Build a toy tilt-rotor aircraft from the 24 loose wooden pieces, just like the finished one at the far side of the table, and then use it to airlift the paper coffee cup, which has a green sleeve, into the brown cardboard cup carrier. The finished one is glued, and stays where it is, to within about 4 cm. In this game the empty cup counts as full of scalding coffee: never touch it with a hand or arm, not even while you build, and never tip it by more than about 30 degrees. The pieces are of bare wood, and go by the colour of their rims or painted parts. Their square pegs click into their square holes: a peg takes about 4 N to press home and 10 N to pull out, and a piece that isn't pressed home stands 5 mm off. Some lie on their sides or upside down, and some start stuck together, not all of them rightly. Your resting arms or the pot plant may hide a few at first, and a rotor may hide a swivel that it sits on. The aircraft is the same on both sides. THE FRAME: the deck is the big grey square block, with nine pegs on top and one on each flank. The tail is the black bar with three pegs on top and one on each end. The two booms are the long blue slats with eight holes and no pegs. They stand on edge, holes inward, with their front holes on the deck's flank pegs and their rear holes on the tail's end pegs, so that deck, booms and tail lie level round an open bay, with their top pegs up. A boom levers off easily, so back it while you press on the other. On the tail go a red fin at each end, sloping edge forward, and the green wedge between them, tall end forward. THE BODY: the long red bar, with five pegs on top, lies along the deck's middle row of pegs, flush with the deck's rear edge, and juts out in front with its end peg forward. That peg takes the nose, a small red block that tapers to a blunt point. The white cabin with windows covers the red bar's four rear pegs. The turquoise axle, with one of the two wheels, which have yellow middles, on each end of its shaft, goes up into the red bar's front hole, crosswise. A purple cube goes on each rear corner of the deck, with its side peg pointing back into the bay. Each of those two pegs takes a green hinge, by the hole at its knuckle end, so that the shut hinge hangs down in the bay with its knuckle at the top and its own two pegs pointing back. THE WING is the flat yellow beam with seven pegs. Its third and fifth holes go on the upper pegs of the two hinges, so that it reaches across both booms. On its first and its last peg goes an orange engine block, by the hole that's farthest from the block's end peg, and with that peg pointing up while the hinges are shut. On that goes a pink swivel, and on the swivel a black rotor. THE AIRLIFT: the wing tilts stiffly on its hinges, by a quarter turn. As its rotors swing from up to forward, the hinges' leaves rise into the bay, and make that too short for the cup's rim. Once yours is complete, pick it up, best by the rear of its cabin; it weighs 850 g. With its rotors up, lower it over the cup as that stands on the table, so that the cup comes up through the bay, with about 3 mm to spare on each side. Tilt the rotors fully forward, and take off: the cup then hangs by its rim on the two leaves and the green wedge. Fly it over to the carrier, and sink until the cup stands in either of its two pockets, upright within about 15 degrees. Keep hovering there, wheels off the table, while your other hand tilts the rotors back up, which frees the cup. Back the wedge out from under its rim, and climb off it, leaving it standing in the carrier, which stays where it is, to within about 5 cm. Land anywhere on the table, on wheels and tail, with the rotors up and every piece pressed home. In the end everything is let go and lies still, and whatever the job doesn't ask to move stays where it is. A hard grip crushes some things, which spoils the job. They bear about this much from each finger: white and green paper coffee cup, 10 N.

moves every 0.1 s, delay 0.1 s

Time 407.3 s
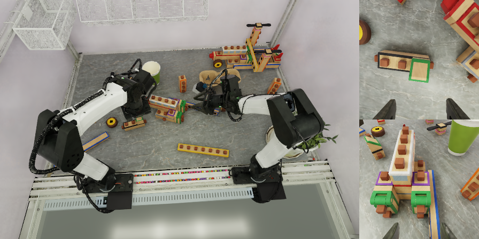C562 R513689372417549526530500595045 L452685353490597520593502536054

L501513509502508499500
L502512509502506499500
L502510509502505499500
L501511508502504499500
L500511507502504499500
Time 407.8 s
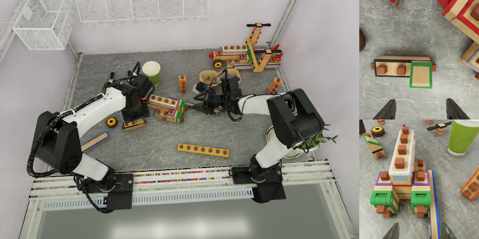C562 R513689372417549526530500595045 L452689353492597521595501531054

L500509507502503499500
L501505507502503499500
L502502508
L502502507
L501502506
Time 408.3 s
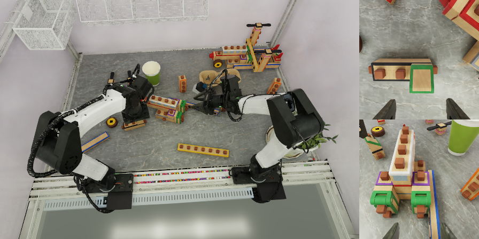C562 R513689372417549526530500595045 L452691353492597522596501529054

L501502506
L500502505
L501502503
L500502502
L500502500
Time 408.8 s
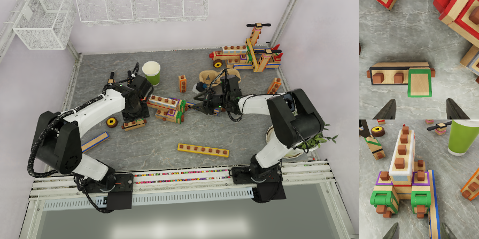C562 R513689372417549526530500595045 L452691355494597524596499528054

L500502500
L500502499
L500502499
L500502499
hold
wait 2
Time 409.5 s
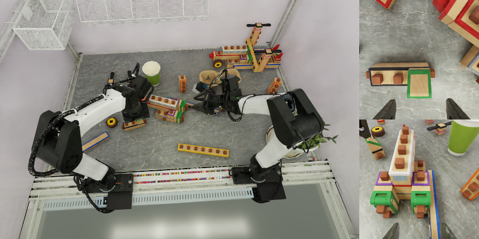C562 R513689372417548527530500595045 L452691355493597523596500528054

hold
L500504497502499501500
L501508494504500501500
L500508495504499501500
L500502501505498500500
L500497509507498499500
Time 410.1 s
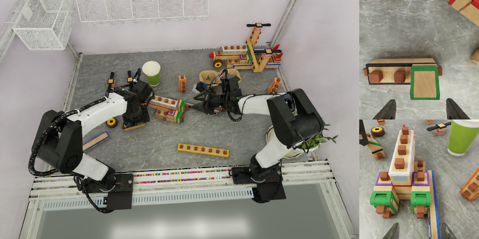C562 R513689372417548527530499595045 L452696352492597522596501528054

L500499509506498499500
L499502507505498500500
L499503507504499500500
L499504507504499501500
L499504506503499501500
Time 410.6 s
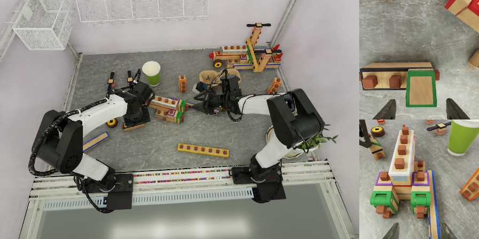C562 R513689372417548527530499595045 L452697353493597525596500528054

L498505506503499501500
L497505506503499501500
L497503505
L497501505
L497500505
